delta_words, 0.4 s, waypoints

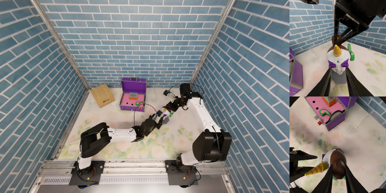R 184 607 413, -40 85 34, 66 0 75, 28. L 129 646 354, 65 19 73, 74 5 -67, 33. Camera 801, 1 77 64, 100 -1 0

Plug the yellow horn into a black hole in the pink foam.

R right 0 close 10 L right 3 up 32 away 3 tipaway 2 tipright 5 close 1
